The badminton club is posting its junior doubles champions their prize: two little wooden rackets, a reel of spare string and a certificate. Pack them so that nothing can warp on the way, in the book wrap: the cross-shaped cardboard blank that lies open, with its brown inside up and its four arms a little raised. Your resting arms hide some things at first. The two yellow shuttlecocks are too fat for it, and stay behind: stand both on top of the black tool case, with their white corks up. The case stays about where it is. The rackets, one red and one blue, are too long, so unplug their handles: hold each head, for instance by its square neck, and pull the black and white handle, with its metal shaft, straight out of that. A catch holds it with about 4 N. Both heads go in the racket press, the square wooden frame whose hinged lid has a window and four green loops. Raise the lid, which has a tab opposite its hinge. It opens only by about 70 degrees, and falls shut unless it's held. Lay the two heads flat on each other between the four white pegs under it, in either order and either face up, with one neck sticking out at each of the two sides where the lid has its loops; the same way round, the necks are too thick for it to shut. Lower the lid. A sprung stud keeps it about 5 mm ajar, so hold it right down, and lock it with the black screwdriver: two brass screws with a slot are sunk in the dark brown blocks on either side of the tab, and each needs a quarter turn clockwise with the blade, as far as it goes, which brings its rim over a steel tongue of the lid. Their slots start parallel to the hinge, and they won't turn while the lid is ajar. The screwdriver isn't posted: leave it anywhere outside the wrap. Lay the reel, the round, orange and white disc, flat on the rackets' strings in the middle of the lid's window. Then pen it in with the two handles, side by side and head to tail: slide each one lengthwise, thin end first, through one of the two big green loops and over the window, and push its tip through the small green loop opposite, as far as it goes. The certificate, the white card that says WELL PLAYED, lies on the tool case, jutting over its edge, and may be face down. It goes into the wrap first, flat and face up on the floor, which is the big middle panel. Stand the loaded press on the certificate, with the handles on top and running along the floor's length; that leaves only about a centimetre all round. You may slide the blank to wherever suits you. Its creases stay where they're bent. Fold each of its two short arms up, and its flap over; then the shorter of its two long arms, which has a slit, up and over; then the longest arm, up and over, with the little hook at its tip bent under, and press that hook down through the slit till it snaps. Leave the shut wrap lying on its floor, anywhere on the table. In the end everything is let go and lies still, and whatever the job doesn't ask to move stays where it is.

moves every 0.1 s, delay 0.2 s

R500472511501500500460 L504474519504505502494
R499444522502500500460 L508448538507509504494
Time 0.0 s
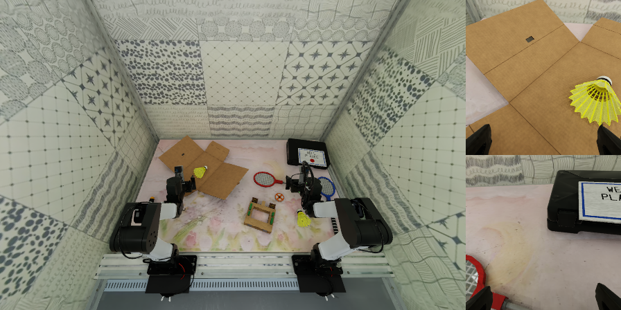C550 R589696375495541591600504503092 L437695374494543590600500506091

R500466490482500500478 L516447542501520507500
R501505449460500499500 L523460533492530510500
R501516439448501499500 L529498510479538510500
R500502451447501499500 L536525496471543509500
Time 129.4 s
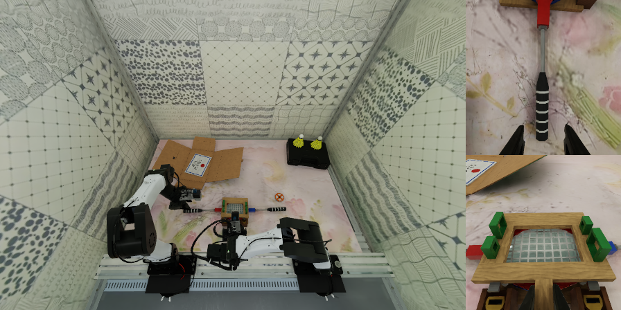C550 R505701318502548588600500497016 L451694331543590493499493400035

R506503500503500498490
R505502500
R505501500
R504500500
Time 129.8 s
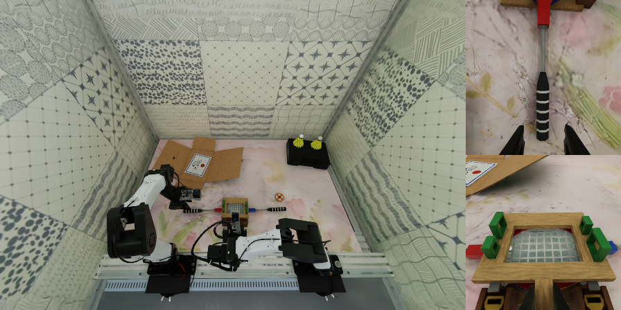C550 R506701318502546589600500498016 L451694331543590493499493400035

R504500500
R503500500
R503500500
R502500500
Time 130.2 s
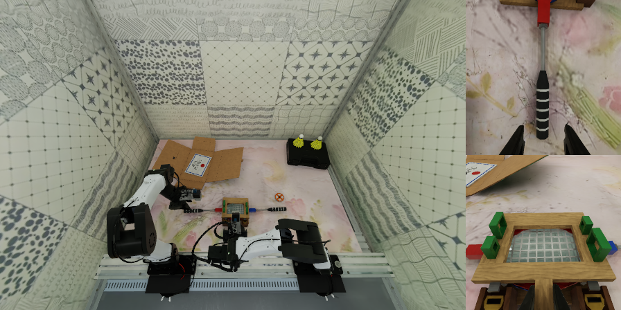C550 R506701318502545589600500497016 L451694331543590493499493400035

hold
hold
hold
hold
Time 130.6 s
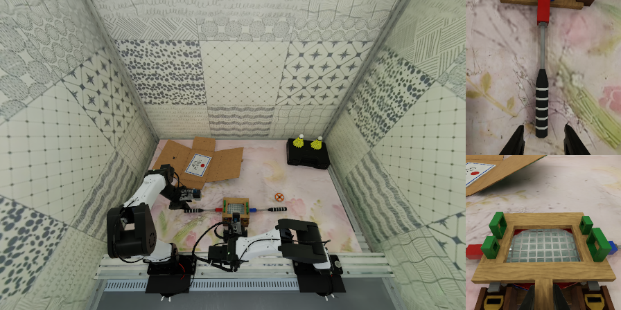C550 R507701318503545589600500497016 L451694331543590493499493400035

hold
R501500500500499499516 L493500501500495501515
R501500500500499499516 L486500501501490502515
R500500500500499499513 L471500498500478503508
R496500500 L460502494499469504500
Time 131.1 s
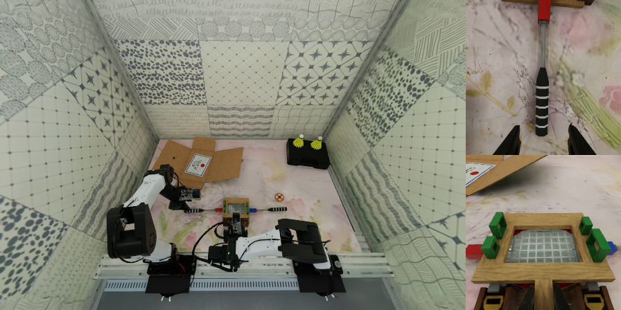C550 R508701318504544590600497497030 L450694332542591496502494400049

R495496497498500503500 L452505489497462504500
R495493495498500504500 L451506489496459504500
R495485489498500504500 L450506490496458504500
R494476484499501505500 L450507491497457503500
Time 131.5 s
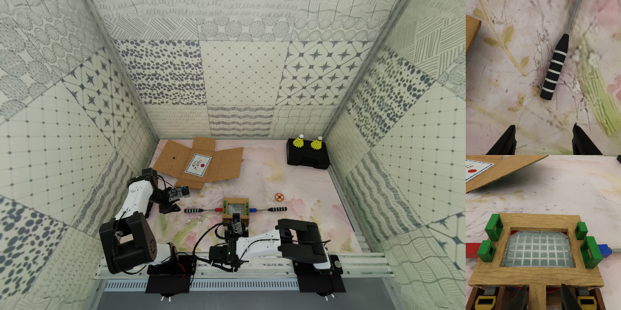C550 R508701318504544590600494498030 L434693330537592512539497408049

R494464482499501506500 L449507491497457503500
R495454484498502506500 L448506492498457503500
R500445492496504506540 L447505493499457502500
R502438498493506506540 L447504493500456502500
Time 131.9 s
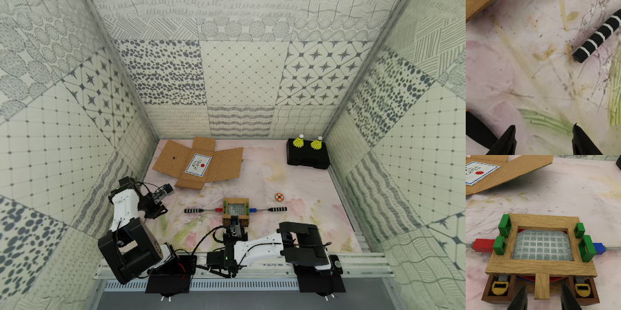C550 R506695313503544590600494500030 L417693327524594525576498435049

R522454509483510498523 L450505492500457501500
R542475519474514489500 L453506491499457500500
R563496527465517481500 L464507492499464499500
R570506529458517479500 L473509493498472498500
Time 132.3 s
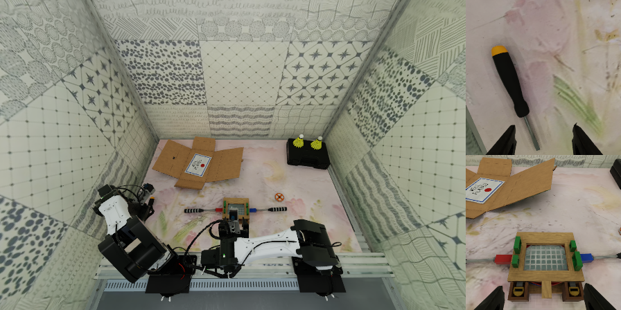C550 R508679315509551586600494494072 L401692324509594532597500474049

R568507525453513486500 L485509497498482498500
R563504523451510495500 L492509498498490498500
R557501525452505507500 L496508500499495499500
R550501527455500515500 L497507500499497499500
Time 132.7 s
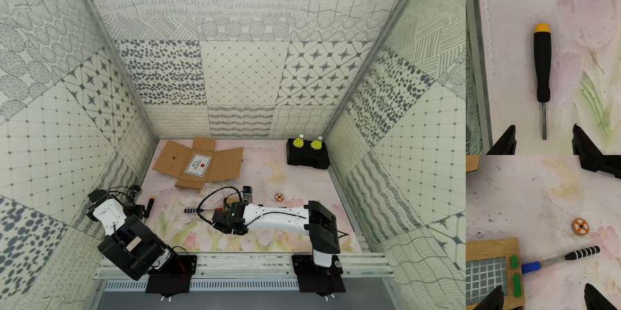C550 R532681330538573556592467480072 L395693322503594533600498496049

R543508529462495523500 L497507500
R534516532468491529500 L497507500
R530528526474489532500 L498507500
R529536522479487532500 L499505500
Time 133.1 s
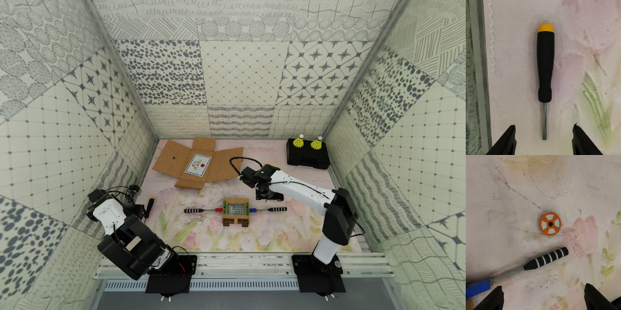C550 R555683343533593519594470483072 L395693322503595533600498498049

R518532513485488530500 L501504499
R506522512492489527500 L501502499
R491510511498490521500
R484504508501492516500
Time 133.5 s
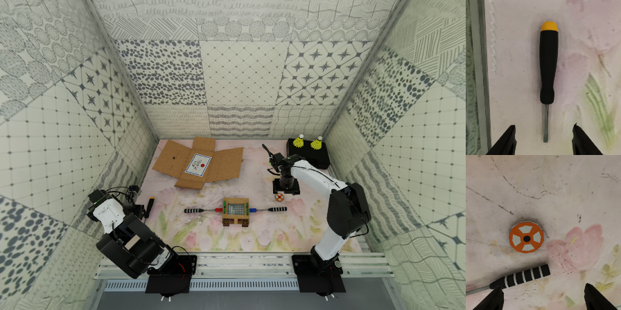C550 R571693347513599498599487490072 L394695322502595532600498499049

R483501506502495512500
R485501505502498510500
R487500505502499509500
R488500505502500508500
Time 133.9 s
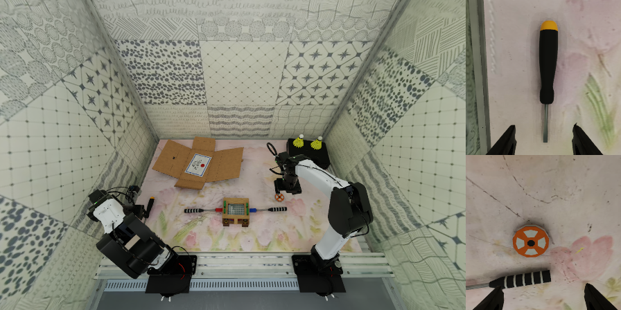C550 R569695348506600497600494497072 L394695322502595532600498499049

R490499504501500507500
R493499503501500505500
R496499501
R498499501
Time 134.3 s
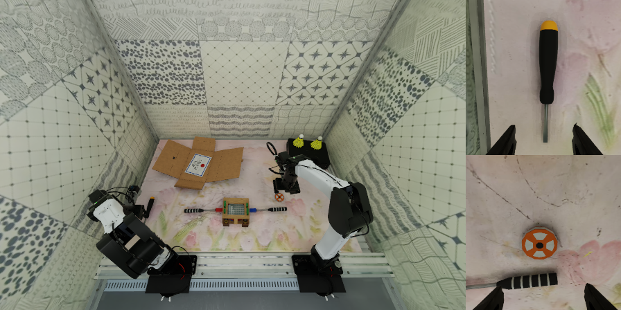C550 R567695349501600498600499498072 L394695322502595532600498499049

hold
hold
R502499500
R502499500
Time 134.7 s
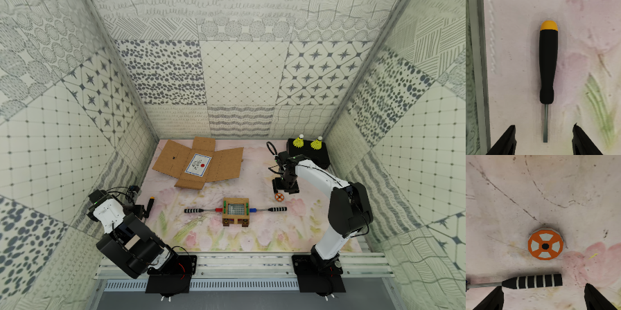C550 R566695349499600499600501498072 L394695322502595532600498499049

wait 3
R501507501 L501507500500500500493
R501514502 L501515501500500500493
R501528504 L501527503500500500495
R501539508 L498534507
R500541508 L496532511502500503500
R499539508 L493527515503500504500
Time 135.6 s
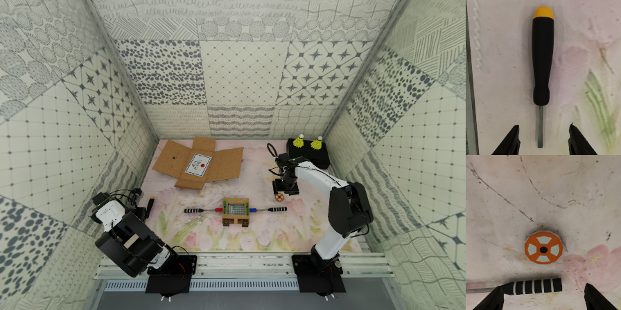C550 R567700349499600499600501498072 L396703321506595530600494499042

R497528508 L491516517504500505500
R497520508 L490510516504500505500
R498513506 L492504512503499505500
R498510504 L494501509503500504500
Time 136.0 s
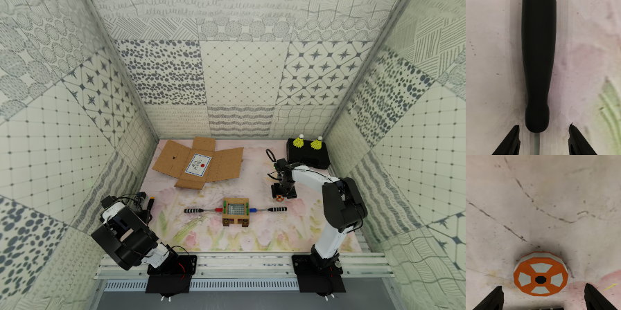C550 R567709350499600499600501497072 L396711323506595530600494499042

R499508502 L496499506502500503500
R500508500 L497499505
R500508499 L498499504
R500508499 L498499504
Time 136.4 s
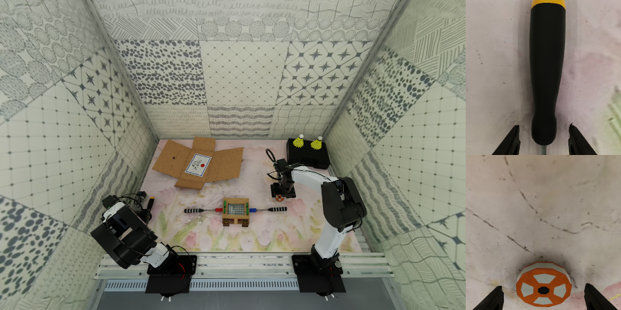C550 R567710351498600501600502498072 L395711324504595531600496499042

R500507499 L498499504
R500504499 L499499503
hold
hold
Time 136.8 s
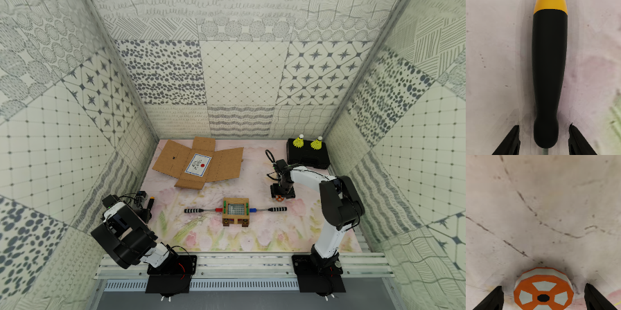C550 R567712351499600499600501498072 L395711325503595532600498499042

hold
hold
R500500500500500500466 L500500500500500500466
R500500500500500500466 L500500500500500500466
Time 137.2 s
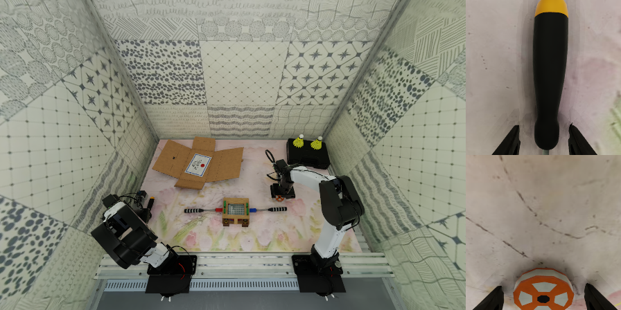C550 R567712351499600499600501498072 L395711325502595532600498499042

R500500500500500500482 L500500500500500500483
R500500499500500500492 L500500500500500500489
R500500500500500500492 L500500500500500500489
R500500500500500500492 L500500500500500500489
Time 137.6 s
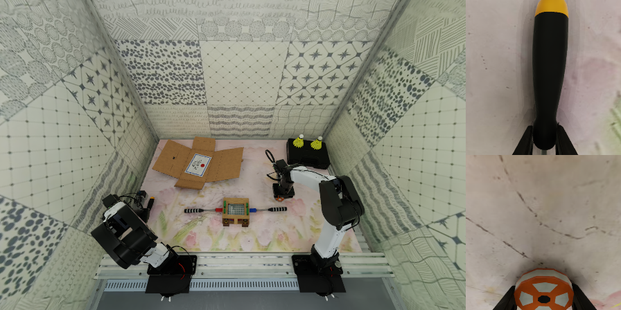C550 R567712351499600499600501498048 L395711325502595532600498499020

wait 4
R500491500 L500491500
R500482500 L500482500
R492448514506500502490 L500463500
R484414531512500504490 L498444501
R471399526514500505490 L498443502
R464403505510501504490 L502454498
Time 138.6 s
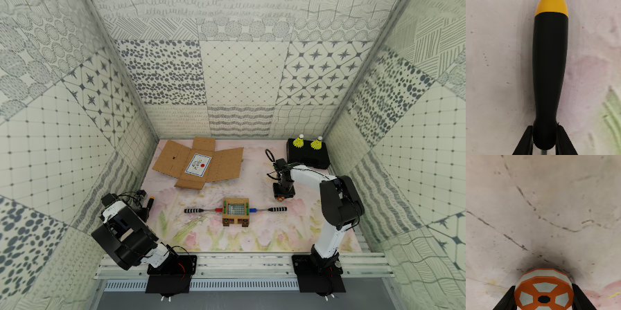C550 R566704354498600501600502498048 L394704325502595532600498499020

R459431470499501501490 L508476494498500497490
R459453454491502498490 L508489493498500496490
R452468455491504498490 L505492496
R443472463495505499490 L501491499
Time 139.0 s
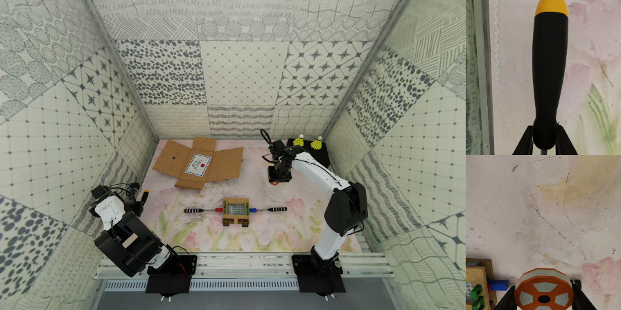C550 R551679355493599510600507502048 L394695325502595531600498499020

R436490466495506499490 L500490501
R436506466494507497490 L499490502
R440522470495508497490 L498491502
R440529475498508498490 L499493502
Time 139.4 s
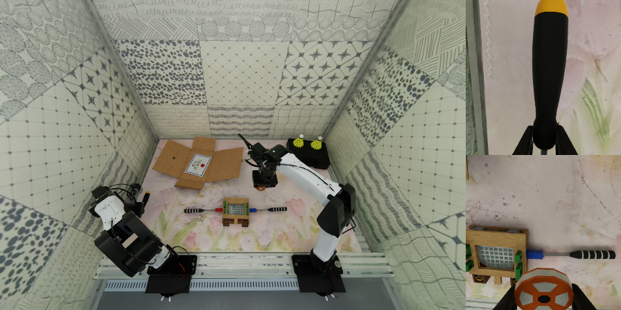C550 R530675343494600504600506504048 L395694325503595530600497499020

R447536479500507499490 L500497501
R451540483501507499490
R463534489502506499490
R474529492501506499490
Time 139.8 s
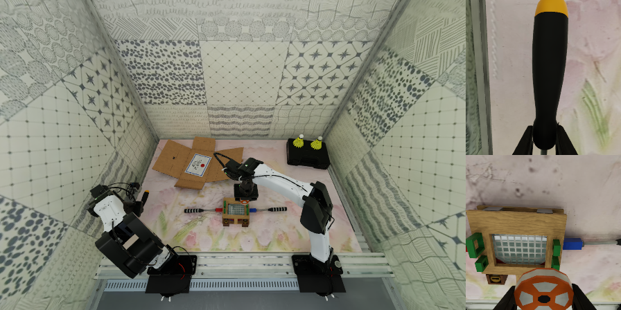C550 R513688333499600498600501502048 L395693325502595531600498499020

R485515497502505499490
R492504499502504500490
R496499500502503500490
R497498500502502500490
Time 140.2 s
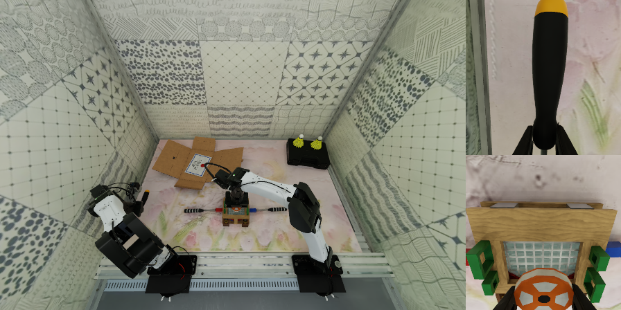C550 R507696331500600497600500499048 L395692325503595532600497499020

R497498500
R498498499
R498498500
R499498500
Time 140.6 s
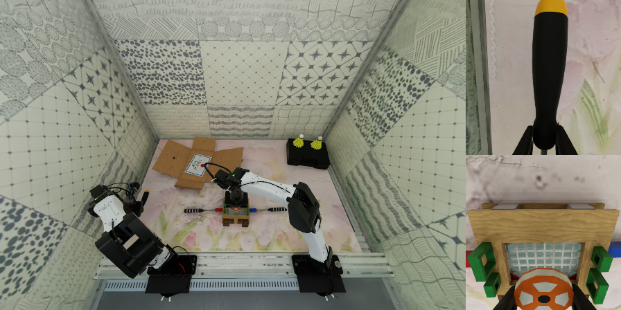C550 R507696331500600497600500498048 L395692325503595532600497499020

R499498501
R500498502
R499498501
R499498501
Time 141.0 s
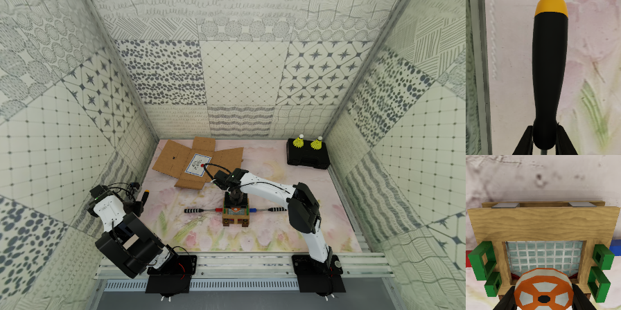C550 R507696331500600498600500497048 L395692325503595532600497499020

R499498501
R499498501
R499498501
hold
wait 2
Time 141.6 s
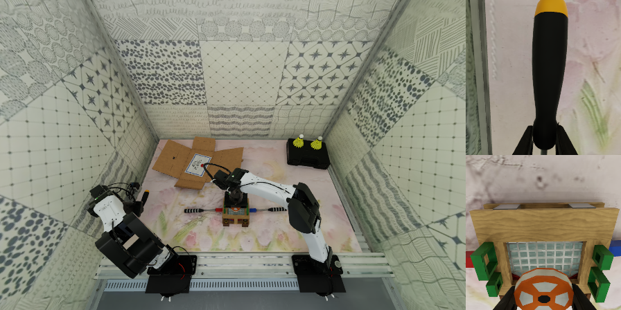C550 R507696331500600498600500497048 L395692325503595532600497499020

hold
R501504500
R502507501
R502511502
R503514502500501500490
R504517501
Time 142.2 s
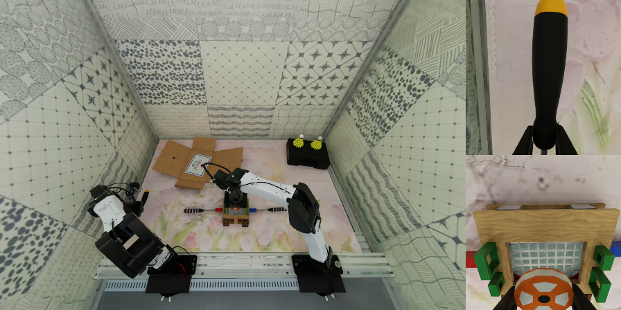C550 R506696332499600499600501497048 L395692325503595532600497499020

R505518500
R503520501
R503523501
R503522501
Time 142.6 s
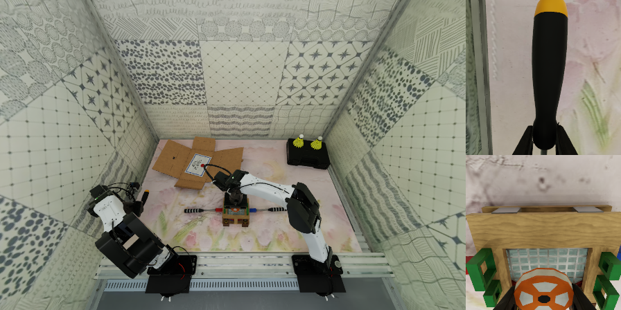C550 R506699331499600499600501497047 L395692325503595532600497499020

R504521501
R504517501
R504513501
R504510500
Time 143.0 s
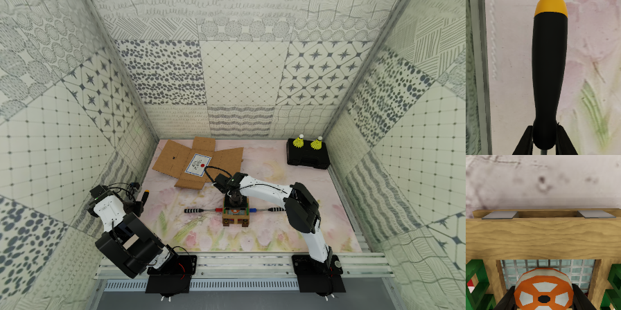C550 R506703331498600499600502497047 L395693325503595532600497499020

R505510500
R506510500
R505509499
R503505499
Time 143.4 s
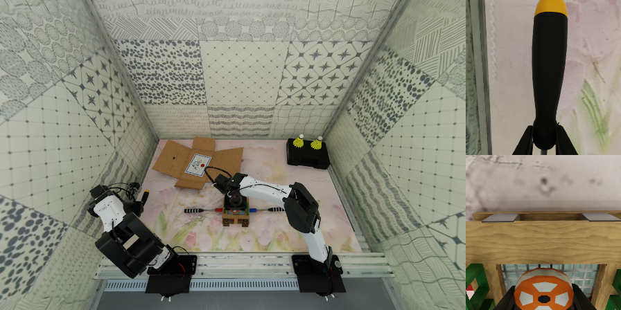C550 R506704331498600499600502497047 L395693325503595532600497499020

R501502500
hold
hold
R501500501500500499515 L506496508505503504490
